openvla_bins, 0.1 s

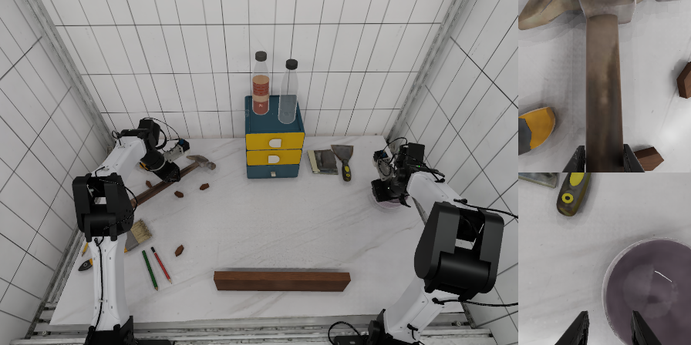R 388 60 884, 4 18 98, 98 -22 0, 36. L -297 16 979, 24 44 86, 75 48 -46, 27. Camera 805, 0 -64 -77

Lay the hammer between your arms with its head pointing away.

128 128 128 128 128 128 99 132 132 119 126 126 126 0
